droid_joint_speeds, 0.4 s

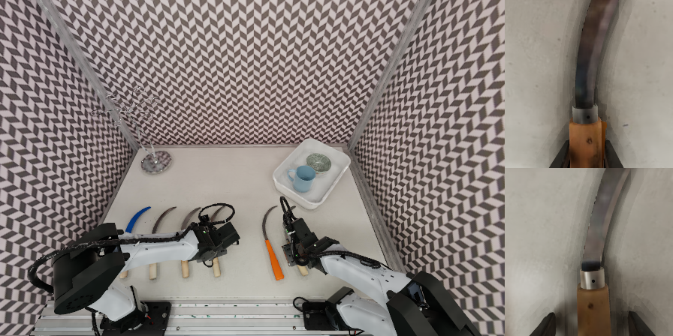R joints 31 69 23 -23 4 9, 197 -201 15, 32 12 -94, 36 -93 0, 52. L joints -56 98 49 -35 -20 -72, 207 100 15, 33 11 -94, 30 -96 -1, 24. Camera -42 -58 798, 63 1 -78, 0 -100 -1

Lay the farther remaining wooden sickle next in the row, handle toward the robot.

[0.00, 0.00, 0.00, 0.00, 0.00, 0.00, 0.88, 0.00, 0.00, 0.00, 0.00, 0.00, -0.01, 0.52]
